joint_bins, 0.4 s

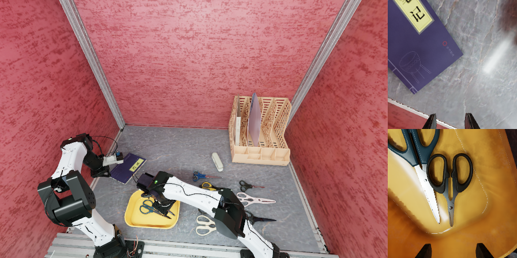R joints 69 132 121 -78 2 8, 165 119 84, 4 1 -100, 87 -49 3, 42. L joints 30 99 84 -75 10 89, 285 435 129, 7 -15 -99, -86 -51 1, 29. Camera -86 -17 862, 69 5 -72, 7 -100 0

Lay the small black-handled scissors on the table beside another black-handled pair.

125 125 96 161 118 125 65 128 128 128 128 128 128 82
